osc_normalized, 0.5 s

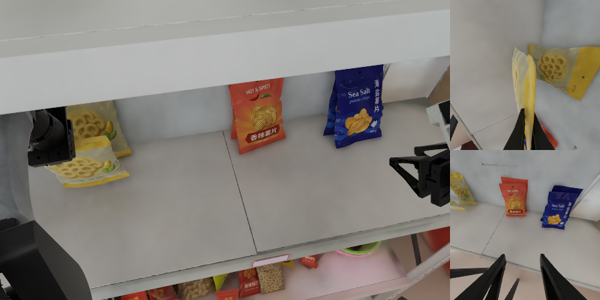R 232 -262 278, 80 30 -52, 35 -94 0, 53. L 351 337 229, 45 6 -89, 88 13 46, 9. Camera -63 69 682, 64 -5 -76, -8 -100 0

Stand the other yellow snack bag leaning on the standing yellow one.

[0.000, 0.000, 0.000, 0.000, 0.000, 0.000, -0.15, 0.199, 0.014, -0.004, 0.000, 0.000, 0.000, 0.87]
